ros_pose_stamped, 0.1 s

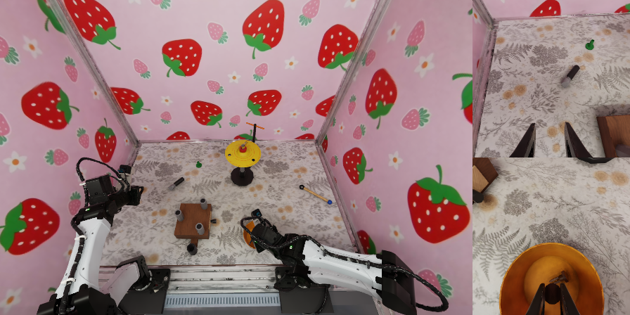R 155 -143 77, 58 29 -76, 45 -89 1, 17. L 290 346 207, 75 -7 -66, -9 -100 0, 30. Camera -126 -56 898, 64 0 -77, -1 -100 -1
right_pose: {position: {x: 0.1550, y: -0.1430, z: 0.0774}, orientation: {x: -0.913, y: -0.218, z: -0.337, w: 0.077}}
right_gripper: {position: 0.0166}
left_pose: {position: {x: 0.2896, y: 0.3460, z: 0.2067}, orientation: {x: 0.910, y: -0.041, z: 0.412, w: 0.021}}
left_gripper: {position: 0.0304}

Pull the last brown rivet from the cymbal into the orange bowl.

right_pose: {position: {x: 0.1559, y: -0.1400, z: 0.0710}, orientation: {x: -0.911, y: -0.215, z: -0.341, w: 0.086}}
right_gripper: {position: 0.0120}
left_pose: {position: {x: 0.2898, y: 0.3460, z: 0.2069}, orientation: {x: 0.910, y: -0.042, z: 0.413, w: 0.022}}
left_gripper: {position: 0.0313}
